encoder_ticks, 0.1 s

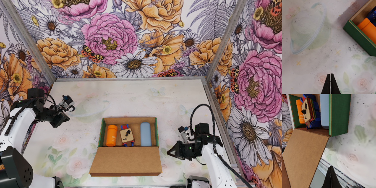R joints -9 58 35 -64 -47 -3, 157 -206 116, 16 71 -69, -1 -69 -72, 0. L joints 12 85 72 -61 25 53, 318 301 173, 34 -35 -87, -70 -71 2, 0. Camera -119 -69 897, 63 -1 -77, -2 -100 0
1940,2706,2442,1325,1516,2012,0,2189,3013,2869,1349,2333,2655,0

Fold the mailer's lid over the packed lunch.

1883,2659,2369,1227,1451,1889,0,2189,3013,2869,1349,2333,2655,0
